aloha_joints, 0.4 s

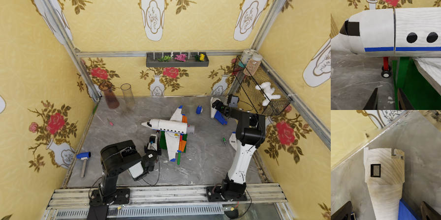R joints -14 126 84 -1 -14 25, 561 -403 67, 75 6 -66, -33 -83 -45, 92. L joints -58 114 20 80 -46 -10, 291 69 84, 97 -18 -15, -18 -98 0, 26. Camera -109 17 849, 64 -1 -77, -2 -100 0
[-1.011, 1.982, 0.349, 1.390, -0.810, -0.173, 0.28, -0.238, 2.191, 1.458, -0.021, -0.240, 0.428, 0.98]

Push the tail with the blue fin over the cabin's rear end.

[-1.011, 1.982, 0.349, 1.390, -0.810, -0.173, 0.30, -0.246, 2.220, 1.487, 0.027, -0.250, 0.447, 0.99]
